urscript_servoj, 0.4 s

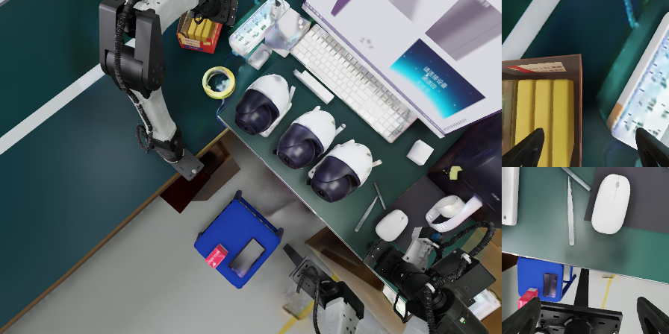R joints -7 55 51 -74 -5 -13, 168 -315 149, 22 6 -97, 12 -99 -3, 93. L joints 23 105 78 -36 -2 -5, 407 485 95, 40 20 -90, 46 -89 0, 87. Camera 37 17 803, 11 10 -99, 67 -74 0
servoj([-0.1190, 0.9571, 0.8902, -1.2898, -0.0854, -0.2296]) # right
rq_move(3) # right
servoj([0.3935, 1.8384, 1.3605, -0.6332, -0.0336, -0.0822]) # left
rq_move(19) # left

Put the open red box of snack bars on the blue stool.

servoj([-0.1684, 0.9424, 0.8734, -1.2023, -0.0511, -0.1581]) # right
rq_move(1) # right
rq_move(22) # left
